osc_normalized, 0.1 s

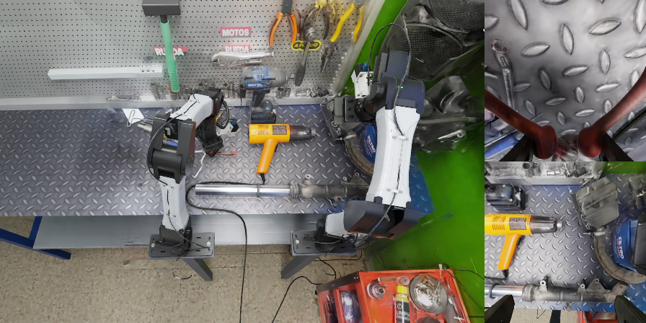R 282 -273 321, 48 0 -88, 1 -100 0, 92. L 335 150 59, -9 7 -99, -88 -48 5, 58. Camera -196 45 949, 47 -2 -88, -2 -100 1

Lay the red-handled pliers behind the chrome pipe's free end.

[0.000, 0.000, 0.000, 0.000, 0.000, 0.000, -1.00, -0.018, -0.001, -0.037, -0.003, 0.005, -0.039, 0.63]
